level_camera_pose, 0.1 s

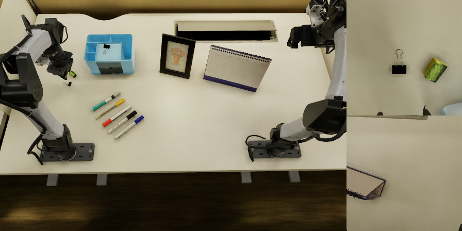R 445 674 588, 0 89 46, 100 -2 4, 92. L -426 893 604, -8 100 4, 20 -2 98, 32. Camera 972, 1 91 42, 100 -1 0
R611668397500589546600498504092 L393723401492600504520498598032

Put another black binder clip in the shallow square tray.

L392734400486599500522503598031
